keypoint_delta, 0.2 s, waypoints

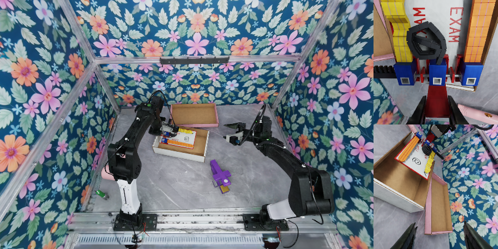R 194 701 490, -82 33 46, 1 -81 59, 62. L -159 753 532, 5 98 21, -21 21 -95, 27. Camera 910, -1 79 61, 100 2 0

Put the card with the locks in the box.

R505500507482477497477448463 L500500500506494526494506474
